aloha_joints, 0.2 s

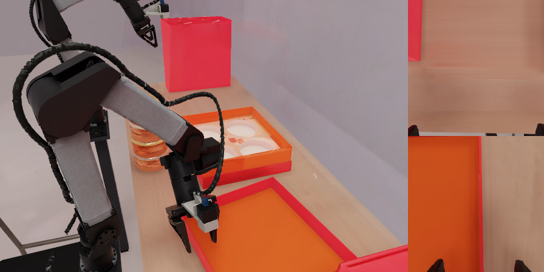R joints 18 87 41 -53 39 104, 212 -351 58, 9 -63 -77, -99 -13 -1, 57. L joints 20 71 89 -82 9 19, 248 374 298, 47 0 -88, 0 -100 -1, 92. Camera 92 -737 586, 26 80 -54, 95 -30 1
[0.356, 1.241, 1.550, -1.424, 0.160, 0.323, 0.99, 0.321, 1.514, 0.717, -0.921, 0.677, 1.814, 0.61]

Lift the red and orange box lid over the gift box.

[0.357, 1.242, 1.551, -1.425, 0.162, 0.325, 1.00, 0.301, 1.547, 0.675, -0.845, 0.711, 1.780, 0.60]
